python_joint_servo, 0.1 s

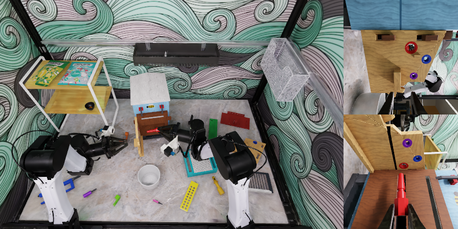R joints 22 120 54 59 -50 -92, 405 -6 147, 31 95 -6, 5 5 100, 18. L joints 3 117 33 85 76 -91, 343 151 134, 28 -96 1, -1 1 100, 24. Camera -124 -68 885, 65 1 -76, 1 -100 0
right.servo_j([0.380, 2.089, 0.943, 1.032, -0.878, -1.612])
right.gripper.move(0.018)
left.servo_j([0.048, 2.034, 0.568, 1.483, 1.319, -1.589])
left.gripper.move(0.024)

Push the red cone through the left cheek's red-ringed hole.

right.servo_j([0.410, 2.162, 0.985, 1.168, -0.795, -1.569])
right.gripper.move(0.000)
